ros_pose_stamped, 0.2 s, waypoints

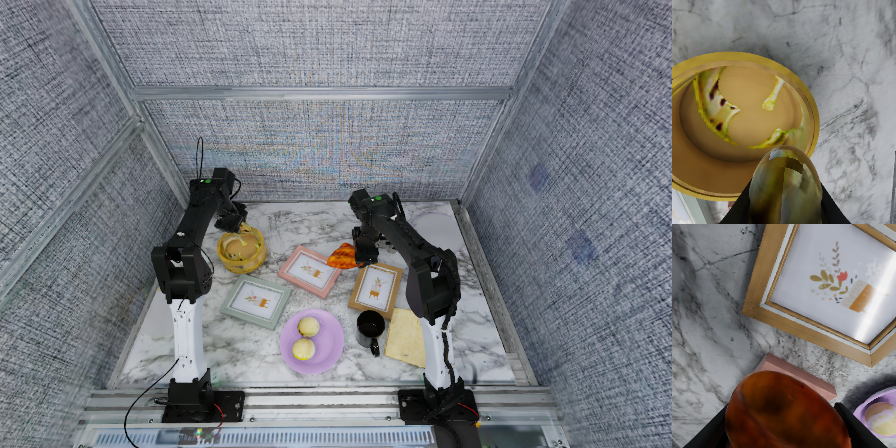R 396 -122 123, 6 12 -99, -100 -6 -6, 73. L 512 290 130, 25 -4 -97, 91 -33 25, 34. Camera -129 -41 896, 65 0 -76, -1 -100 0
right_pose: {position: {x: 0.3957, y: -0.1215, z: 0.1234}, orientation: {x: -0.727, y: 0.684, z: 0.022, w: 0.065}}
right_gripper: {position: 0.0726}
left_pose: {position: {x: 0.5123, y: 0.2895, z: 0.1296}, orientation: {x: 0.809, y: 0.574, z: 0.089, w: 0.090}}
left_gripper: {position: 0.0335}

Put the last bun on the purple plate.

right_pose: {position: {x: 0.3957, y: -0.1215, z: 0.1231}, orientation: {x: -0.727, y: 0.684, z: 0.022, w: 0.065}}
right_gripper: {position: 0.0401}
left_pose: {position: {x: 0.5096, y: 0.2895, z: 0.1256}, orientation: {x: 0.810, y: 0.575, z: 0.078, w: 0.083}}
left_gripper: {position: 0.0203}
